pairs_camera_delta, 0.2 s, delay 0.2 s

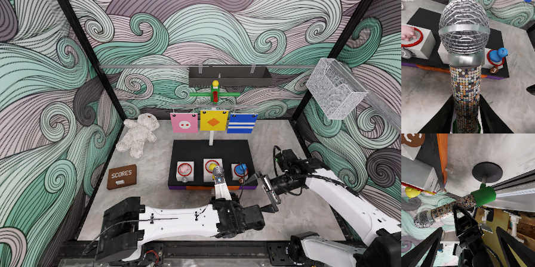R 186 234 611, -82 47 32, 36 86 -35, 97. L 90 242 644, 6 -12 99, 97 -21 -8, 40. Camera 792, 0 -65 -76

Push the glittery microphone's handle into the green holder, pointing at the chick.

R: position x=+0 y=+0 z=+0 rotation rx=-0.1 ry=+0.0 rz=-0.1 grip=+1 | L: position x=-1 y=+2 z=+2 rotation rx=-0.5 ry=+0.0 rz=+0.5 grip=+30
